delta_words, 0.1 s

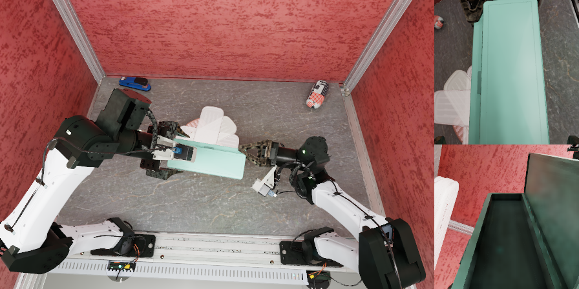R 78 644 359, -98 -4 17, -3 -92 -40, 66. L -82 571 308, 66 72 20, -18 42 -89, 84. Camera 916, 1 86 51, 100 -1 0

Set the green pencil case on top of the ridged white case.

R left 4 down 3 away 19 tipnear 15 ccw 1 tipleft 3 close 13 L left 12 up 22 near 19 tipaway 2 ccw 1 open 1
